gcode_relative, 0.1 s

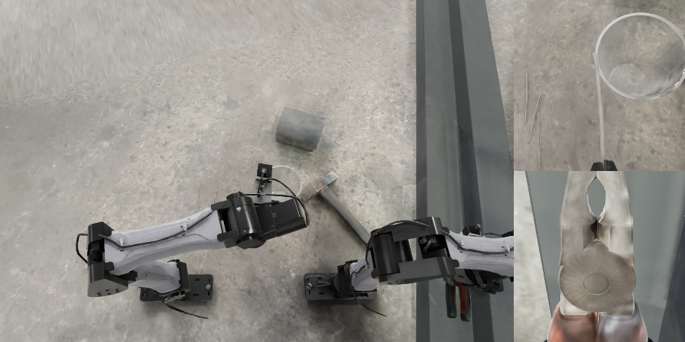R -1 -501 137, -2 -6 -100, -25 -97 6, 50. L 161 0 242, 61 -9 -79, -18 -98 -2, 2. Camera -123 17 952, 47 -1 -88, -1 -100 1

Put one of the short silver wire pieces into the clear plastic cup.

T1 G91 G1 X0.0 Y1.0 Z-5.4 A0.2 B0.0 C0.0 S8.6
T2 G91 G1 X6.8 Y-2.9 Z0.4 A0.8 B3.9 C0.3 S0.0
